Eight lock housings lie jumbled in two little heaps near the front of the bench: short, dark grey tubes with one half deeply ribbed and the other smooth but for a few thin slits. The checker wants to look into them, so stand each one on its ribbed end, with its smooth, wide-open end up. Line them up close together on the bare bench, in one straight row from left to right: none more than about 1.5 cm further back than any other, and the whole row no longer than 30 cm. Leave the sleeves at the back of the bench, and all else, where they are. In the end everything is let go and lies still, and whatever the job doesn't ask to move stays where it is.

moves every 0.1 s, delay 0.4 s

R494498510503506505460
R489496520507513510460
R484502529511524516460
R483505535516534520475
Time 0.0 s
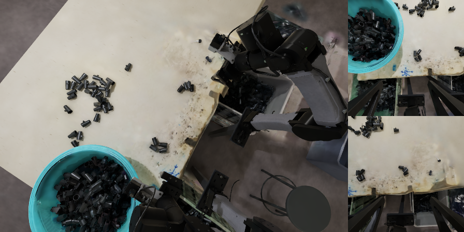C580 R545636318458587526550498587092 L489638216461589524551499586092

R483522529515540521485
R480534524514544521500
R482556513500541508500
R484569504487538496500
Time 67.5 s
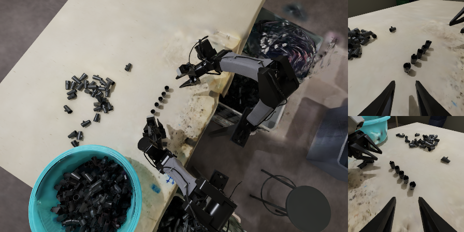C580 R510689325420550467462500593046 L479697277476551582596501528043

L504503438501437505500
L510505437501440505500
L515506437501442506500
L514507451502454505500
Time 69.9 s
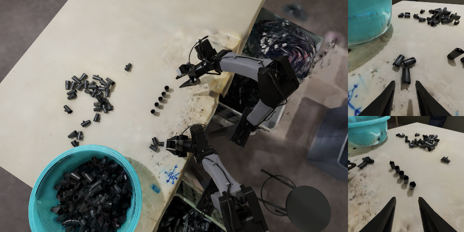C580 R510689325420550467462500593046 L496702249415553505507501600043

L481513507504496501500
L483515505503496500500
L487515506502497500500
L491512505500499500500
L494510504499500499500
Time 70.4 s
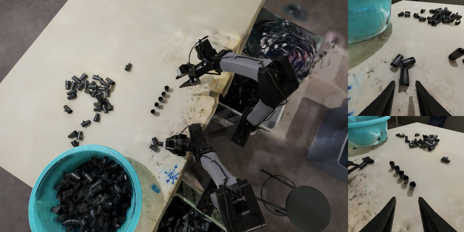C580 R510689325420550467462500593046 L494706250415553505505500600043

L494503504
L494500503
L495499503
L495499503
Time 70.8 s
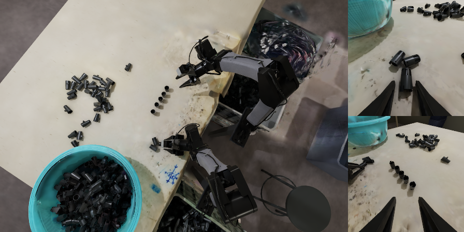C580 R510689325420550467462500593046 L492712249415553501502501600043

L495499503
L495499503
L496499503
L498499505
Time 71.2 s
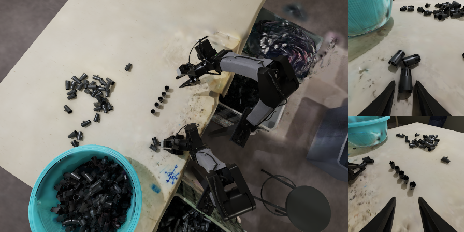C580 R510689325420550467462500593046 L492712250415553501502501600043

L499500505
L500501503
hold
hold
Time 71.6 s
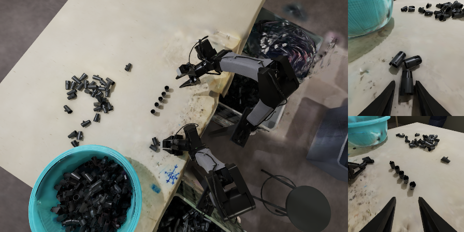C580 R510689325420550467462500593046 L491712249415553501501501600043

hold
hold
L500500499500500500468
L500500499500499500468
